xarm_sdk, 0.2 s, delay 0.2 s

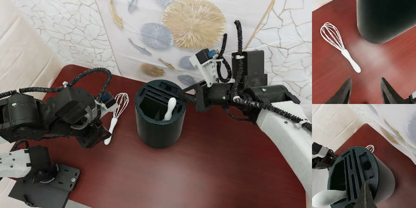R 286 -55 225, 12 85 -52, 76 -42 -50, 0. L 149 150 146, 36 -33 -87, -57 -81 8, 48. Camera -28 -64 717, 46 13 -88, 27 -96 0
right.set_servo_cartesian([285.9, -55.0, 225.0, -136.3, -44.0, 27.7])
right.set_gripper_position(0)
left.set_servo_cartesian([149.3, 149.6, 145.9, 174.9, -28.8, -32.7])
left.set_gripper_position(431)

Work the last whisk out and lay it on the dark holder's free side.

right.set_servo_cartesian([285.3, -66.4, 197.4, -139.9, -38.8, 27.3])
left.set_servo_cartesian([151.4, 113.8, 234.6, 172.3, -40.0, -53.5])
left.set_gripper_position(483)
